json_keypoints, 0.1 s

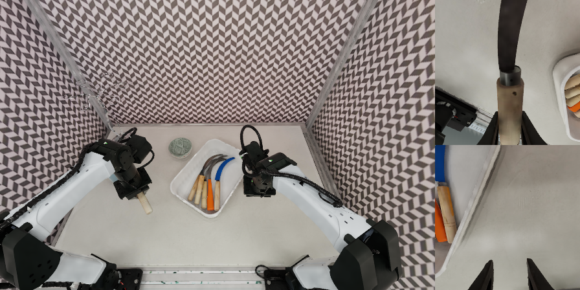R 264 -187 153, 22 -1 -98, -3 -100 0, 34. L 244 225 172, 0 6 -100, 60 -80 -4, 23. Camera -41 -58 798, 63 1 -78, 0 -100 -1
{"right": {"points": [238.3, -186.8, 270.3, 265.0, -160.5, 153.1, 263.4, -214.5, 153.1]}, "left": {"points": [243.9, 217.9, 292.3, 257.0, 207.2, 171.5, 231.0, 242.0, 173.5]}}

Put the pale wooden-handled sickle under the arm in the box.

{"right": {"points": [230.5, -215.7, 275.5, 254.0, -185.9, 158.6, 254.3, -239.3, 157.2]}, "left": {"points": [259.4, 180.3, 293.0, 271.3, 177.9, 173.2, 261.6, 195.7, 173.6]}}
